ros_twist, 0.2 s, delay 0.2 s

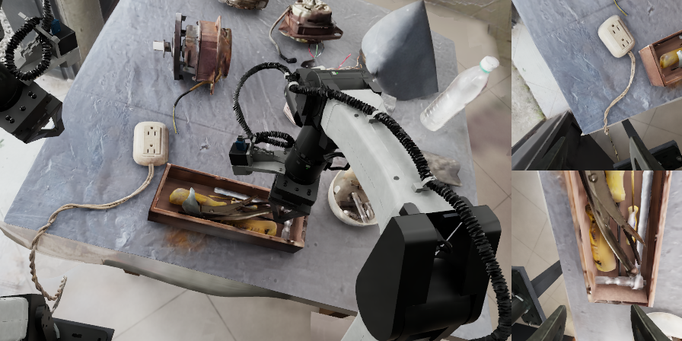R 276 -104 126, -24 7 -97, 96 -12 -24, 60. L 278 279 225, 28 -14 -95, -43 -90 1, 58. Camera -3 3 717, 49 -7 -87, 16 -97 17

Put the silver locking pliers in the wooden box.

right_twist: {linear: {x: -0.002, y: -0.119, z: 0.049}, angular: {x: 0.10, y: -0.16, z: -0.65}}
right_gripper: {position: 0.060}
left_twist: {linear: {x: 0.000, y: 0.000, z: 0.000}, angular: {x: 0.00, y: 0.00, z: 0.00}}
left_gripper: {position: 0.058}
